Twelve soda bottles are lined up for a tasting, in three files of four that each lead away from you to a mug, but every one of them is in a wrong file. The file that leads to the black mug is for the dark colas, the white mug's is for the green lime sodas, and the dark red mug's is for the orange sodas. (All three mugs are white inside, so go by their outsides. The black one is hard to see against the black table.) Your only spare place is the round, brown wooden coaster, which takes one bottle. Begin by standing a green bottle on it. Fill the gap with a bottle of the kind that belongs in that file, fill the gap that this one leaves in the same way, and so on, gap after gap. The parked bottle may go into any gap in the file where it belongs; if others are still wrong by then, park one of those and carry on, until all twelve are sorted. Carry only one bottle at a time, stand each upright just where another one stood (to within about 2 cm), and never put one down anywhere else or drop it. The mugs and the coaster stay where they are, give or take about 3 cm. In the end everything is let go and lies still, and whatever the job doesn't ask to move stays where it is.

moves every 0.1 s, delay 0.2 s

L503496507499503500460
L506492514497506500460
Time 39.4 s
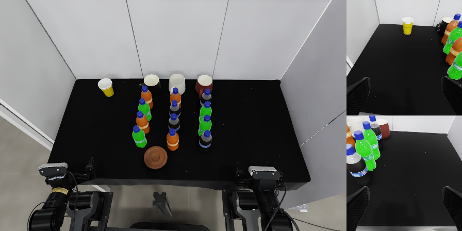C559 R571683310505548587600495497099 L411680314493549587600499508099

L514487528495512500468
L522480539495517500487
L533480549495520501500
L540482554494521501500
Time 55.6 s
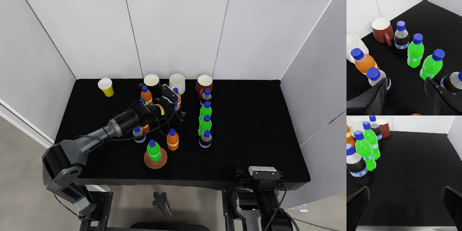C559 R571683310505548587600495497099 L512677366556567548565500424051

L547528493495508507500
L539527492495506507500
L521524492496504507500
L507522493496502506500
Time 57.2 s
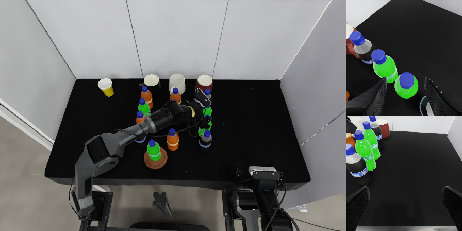C559 R571683310505548587600495497099 L533686364557572539556501417051

L504511502
L508522505
L511527506
L511525507
L508513506501500498484
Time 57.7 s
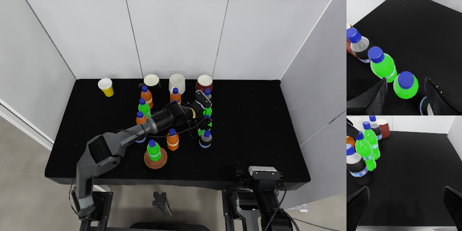C559 R571683310505548587600495497099 L535692365556574538556501417051

L505503504501500498484
L502499503501500498493
L501497503
L501497503
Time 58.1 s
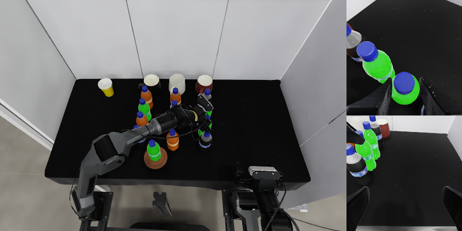C559 R571683310505548587600495497099 L536696365556574538556500417036

L501496503
L501496503
L500497503
L500494502501500500476
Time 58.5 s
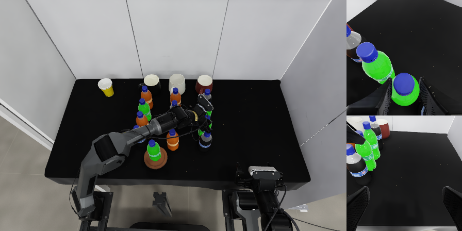C559 R571683310505548587600495497099 L537696365557573538556500417036

L499490502501500500476
L494472502501499499484
L488455503502498498484
L472450504503496497484
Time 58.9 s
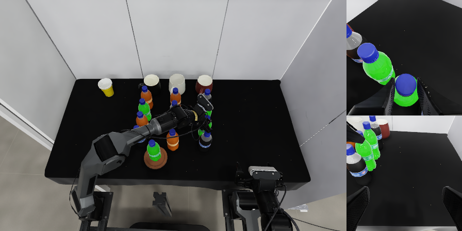C559 R571683310505548587600495497099 L536696366556574538556500417028

L460447506504495495490
L445460508504492494490
L436478508503491496490
L438495507503490497490
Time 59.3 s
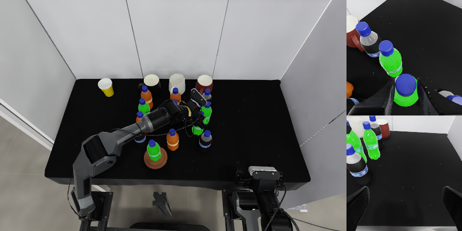C559 R571683310505548587600495497099 L524686366553574541560500420028

L443502508503491497490
L460506507503493496490
L473507507504494496490
L489499506504497496490
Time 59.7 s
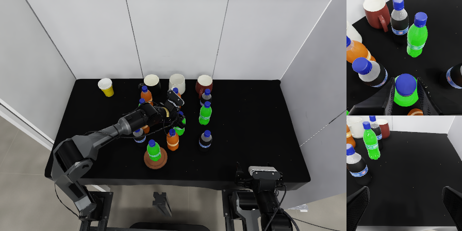C559 R571683310505548587600495497099 L503691367547576545569500427028

L499489504504499496490
L503482505505500495490
L503482505505500496490
L503482505505500496490
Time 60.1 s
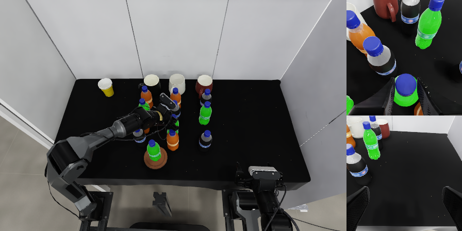C559 R571683310505548587600495497099 L499695367546576545570500429028

L502482504504500496490
L502484504504500496490
L502489503503500498490
L502493503
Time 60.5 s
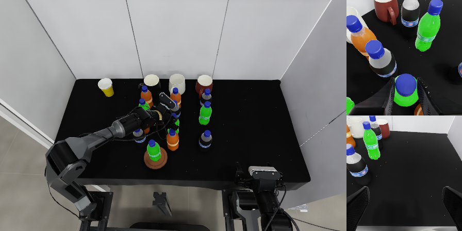C559 R571683310505548587600495497099 L500693368548574547570500429028

L502496502
L501498500
hold
hold
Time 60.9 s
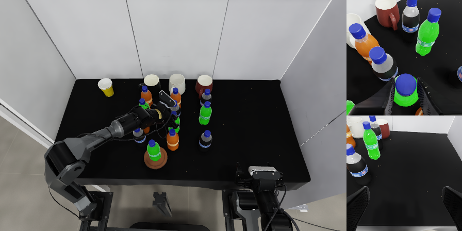C559 R571683310505548587600495497099 L500691369549572549570501429028

hold
L500513498
L499525497
L499526496
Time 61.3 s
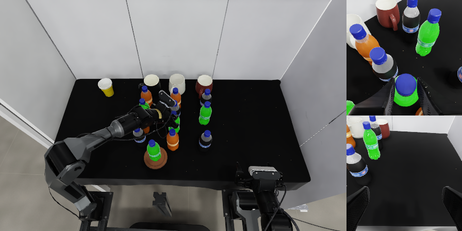C559 R571683310505548587600495497099 L500691369549572549570501429028

L499524496
L500516498498500501524
L500510498499500501524
L498494496497500503516
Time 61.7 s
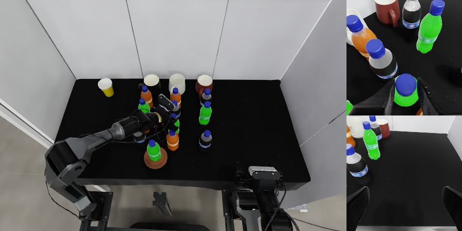C559 R571683310505548587600495497099 L500695369550571550570501429035

L496479493495500504500
L489472492494500505500
L483474490494499506500
L473486500494496506500
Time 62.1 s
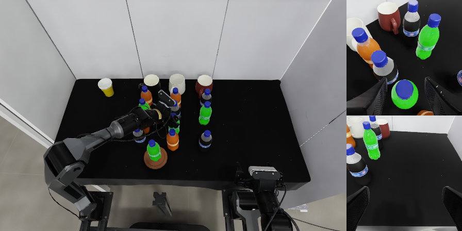C559 R571683310505548587600495497099 L500685369550570551571500430051

L465495512494492506500
L456505529494488505500
L451512540495485504500
L448519548496484504500
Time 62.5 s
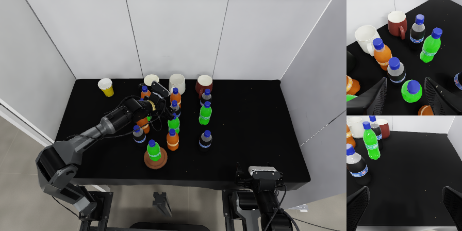C559 R571683310505548587600495497099 L492676373546571554576500435051

L447526553495483503500
L451532554495484503500
L455534553496486502500
L464531544497489502500
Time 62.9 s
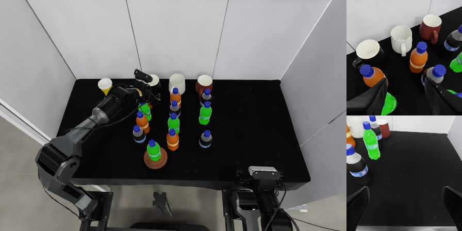C559 R571683310505548587600495497099 L474677392533571563588500452051

L471528535497492501500
L484523519496496501500
L493520507495498502500
L498518500495500502500
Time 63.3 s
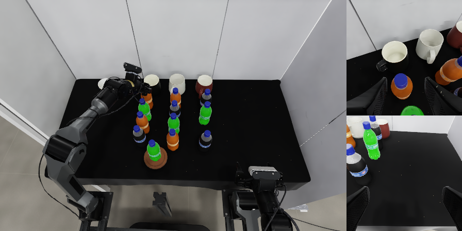C559 R571683310505548587600495497099 L463681405526569567593501463051

L499519498495500502500
L499520497494500502500
L499520497494500502500
L498518497495500502500
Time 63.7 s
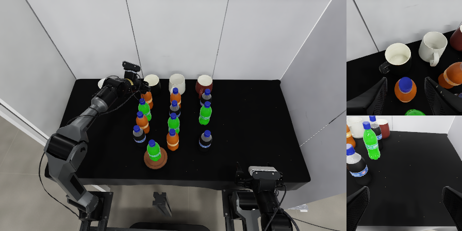C559 R571683310505548587600495497099 L463681406526569567593501463051

L498513497496500502500
L498509497497500501500
L498506498
L499504498
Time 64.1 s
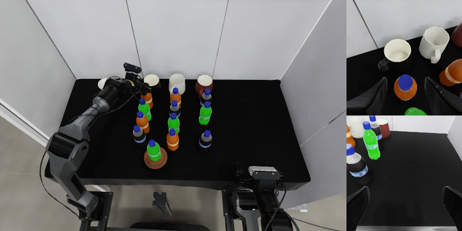C559 R571683310505548587600495497099 L463685405525572565593501463051

L499502499
hold
hold
hold
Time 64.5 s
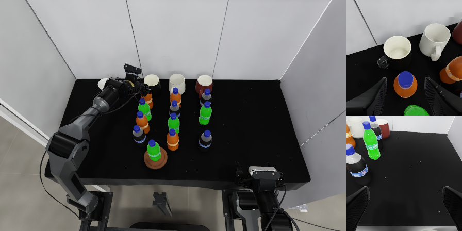C559 R571683310505548587600495497099 L463686405525573564593500463051

L502511505
L504522509
L505526512
L506524513
L504512509502500499485
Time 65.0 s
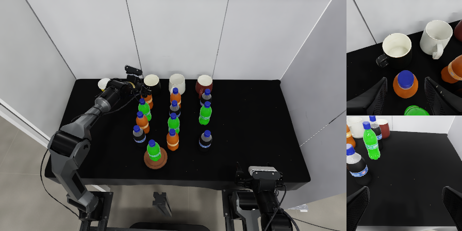C559 R571683310505548587600495497099 L464692406525574563593500463051

L503503506503500499485
L501497504503500499492
L501496504
L501496503
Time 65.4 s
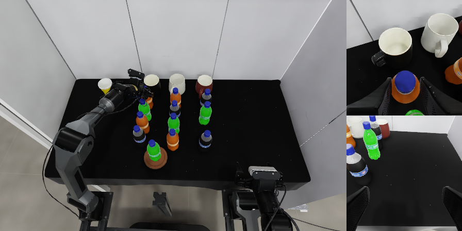C559 R571683310505548587600495497099 L464696408525574563593500463036

L501496503
L501497502
L500498502
hold
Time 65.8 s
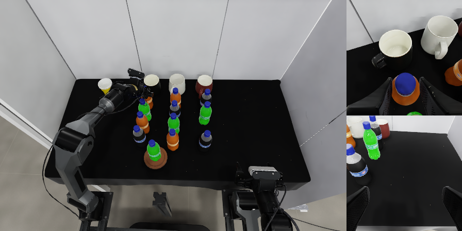C559 R571683310505548587600495497099 L465695408525573564593500463036

L500496500500500500476
L500492500500500500476
L504473496501501500483
L508454493503502499484
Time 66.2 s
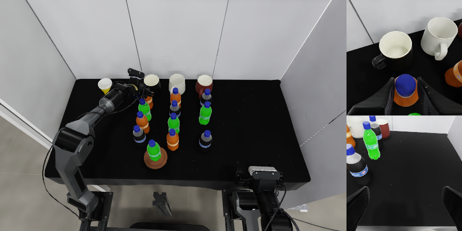C559 R571683310505548587600495497099 L465695409526572564593500463029

L516432487506504498484
L524412483510506496490
L528401478511508495490
L528401474510508495490
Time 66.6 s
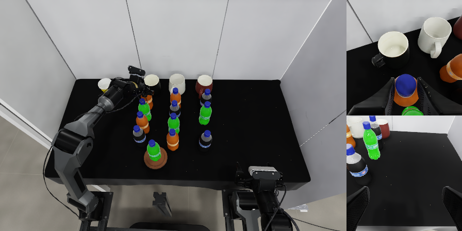C559 R571683310505548587600495497099 L468685405527574562592501460029

L530407469508509495490
L533412464507510496490
L543424458507513496490
L551436455507516496490
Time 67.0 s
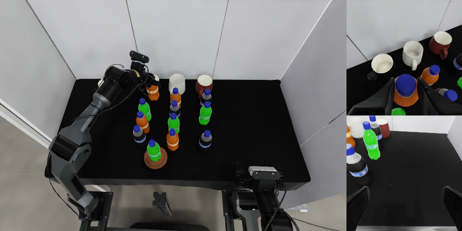C559 R571683310505548587600495497099 L478658397535569564588500452029

L561459454505518497490
L565476453504518497490
L567497456502518499490
L566509459501517500490
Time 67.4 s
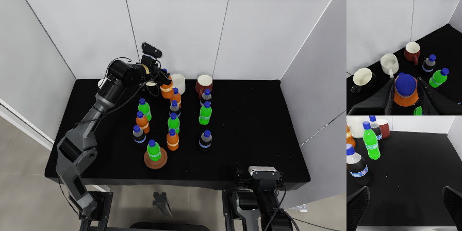C559 R571683310505548587600495497099 L498645383549565558577500436029

L559525468500514501490
L554535476500512501490
L548547484500509500490
L545557490500507500490
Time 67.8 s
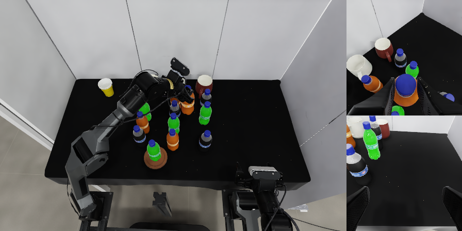C559 R571683310505548587600495497099 L518657370555570546564500423029

L543558493501506500490
L542554494502506499490
L533540496502504497490
L525527497503503496490
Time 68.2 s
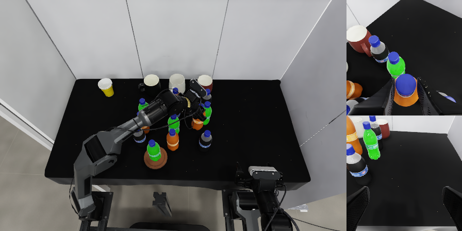C559 R571683310505548587600495497099 L531683367553575538558501418029

L515506499503501495490
L510490501504501494490
L507481501504500494490
L506480500503500495490
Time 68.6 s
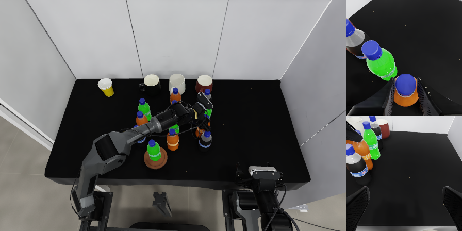C559 R571683310505548587600495497099 L535695366553576537556501417029

L505480500503500495490
L505480499503500495490
L505481500503500495490
L504483500502500496490
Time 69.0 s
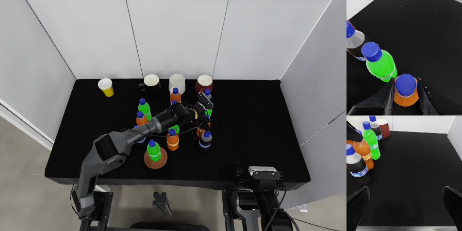C559 R571683310505548587600495497099 L536694366554575537556501417029

L502488501501500497490
L501493501
L500498500
hold
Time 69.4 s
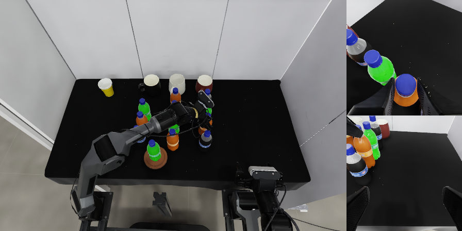C559 R571683310505548587600495497099 L537690366557573539556500417029

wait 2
L499514499
L498527499
L498530498
L497527499
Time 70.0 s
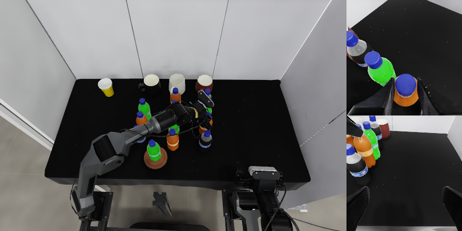C559 R571683310505548587600495497099 L537692366558572539556500417029

L497516500499500502524
L497513500499500503524
L498499502496500506516
L499488503494499510500
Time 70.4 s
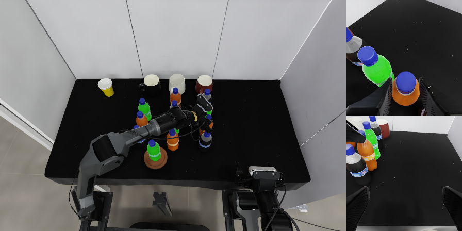C559 R571683310505548587600495497099 L538694366560569540556500417050

L488485498493499512500
L477492490492499513500
L461502492493498512500
L450502499494495509500
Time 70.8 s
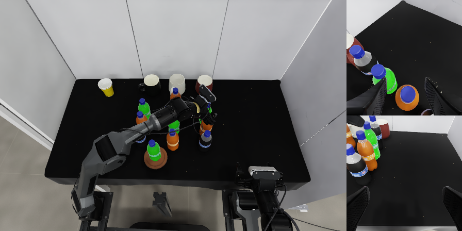C559 R571683310505548587600495497099 L537681367558571540557500418051

L437507514496490506500
L429516526496487505500
L430529535497485504500
L434536539498485503500
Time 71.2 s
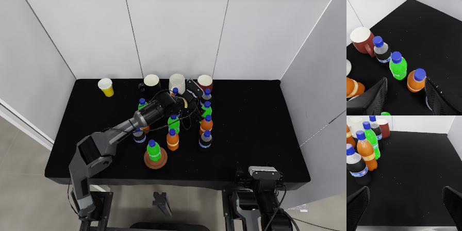C559 R571683310505548587600495497099 L520674370553572544563501423051

L449540533498487502500
L462540526498490502500
L479533513497494502500
L488527504496497503500
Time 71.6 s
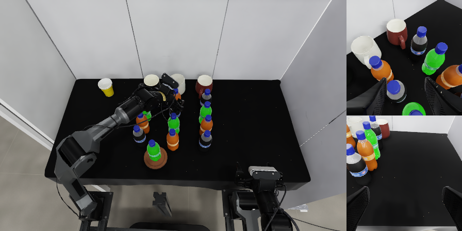C559 R571683310505548587600495497099 L502679383547569554575501434051

L493523498495499504500
L494522497495499505500
L494524497494499505500
L494524497494499505500
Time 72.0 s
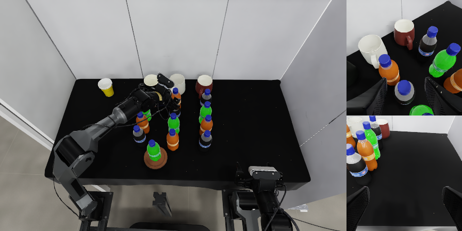C559 R571683310505548587600495497099 L500680384547568556576501435051

L495522497495500505500
L496518498496500504500
L498513499497500503500
L499507499
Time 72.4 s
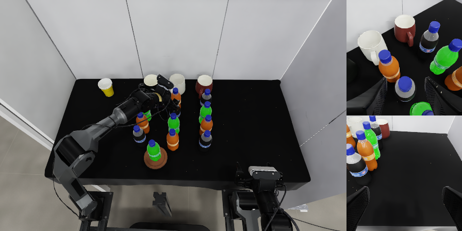C559 R571683310505548587600495497099 L499684384545571554576501435051

L500502500
hold
hold
hold
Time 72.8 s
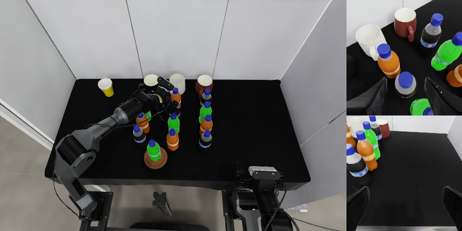C559 R571683310505548587600495497099 L498686384544573553576501436051

hold
L503510504
L506522508
L508526509
L508526509
L506514506501500499484
L504504504501500498484
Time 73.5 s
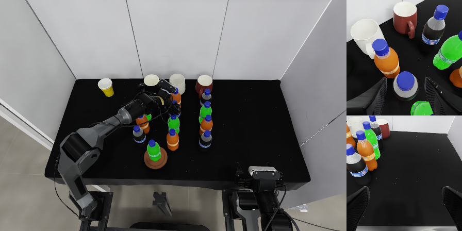C559 R571683310505548587600495497099 L500694385543574552576501435051

L501500502501500499493
L501500502
L501500502
L501499502
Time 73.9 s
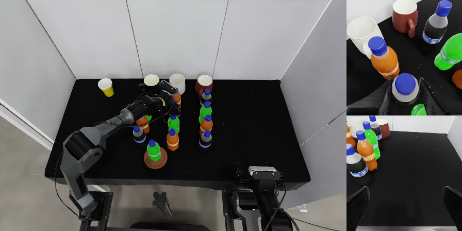C559 R571683310505548587600495497099 L501695386544573552576500435036

hold
hold
L501496500501500499476
L500492500501500499476
L493475503501498499483
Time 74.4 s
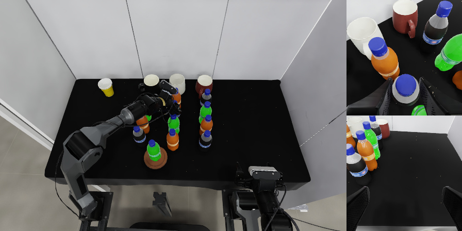C559 R571683310505548587600495497099 L501695387544573552576500435029

L486458506501497499484
L470450515501493499484
L458443524503489497490
L446454536505486496490
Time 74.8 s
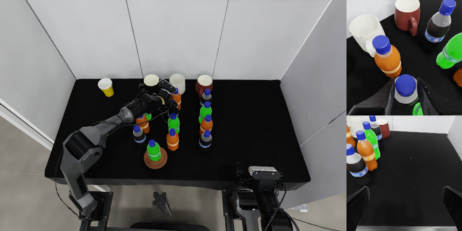C559 R571683310505548587600495497099 L497692388540576551578500438028

L438469543506484496490
L440488542505485497490
L445500539505486497490
L462507529505490497490
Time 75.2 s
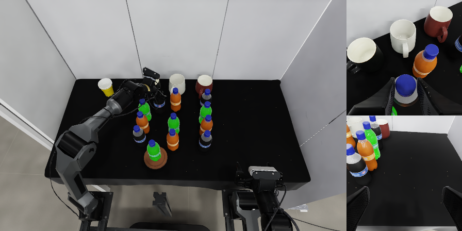C559 R571683310505548587600495497099 L476686401530575558588501453028

L475511520504493498490
L489502511504497498490
L498491507505499497490
L502483505506500497490
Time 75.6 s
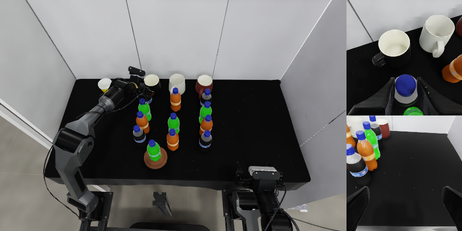C559 R571683310505548587600495497099 L464695407524576560593501462028

L503482504505500497490
L503482504505500497490
L503481504505500497490
L502482504504500498490
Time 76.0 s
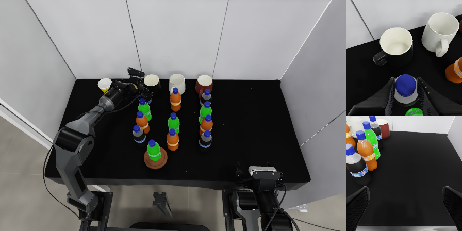C559 R571683310505548587600495497099 L464695408524576561593501463028

L502484503504500498490
L501488502503500499490
L501493501
L501497501
